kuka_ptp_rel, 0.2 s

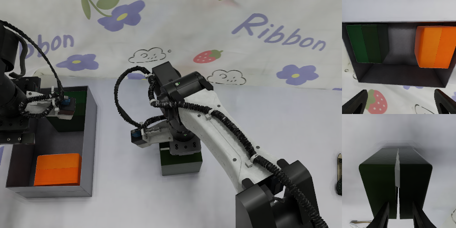R joints 30 95 77 -71 2 -68, 259 -85 121, 1 -3 -100, 99 15 1, 33. L joints 3 86 88 -87 -1 88, 265 247 212, 9 1 -100, -99 -9 -9, 93. Camera -12 -66 826, 44 2 -90, 4 -100 0

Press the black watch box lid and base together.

R: PTP_REL {A1 0.02, A2 -0.33, A3 3.15, A4 -2.78, A5 0.13, A6 0.14}
R: GRIP(32.9)
L: GRIP(94.0)
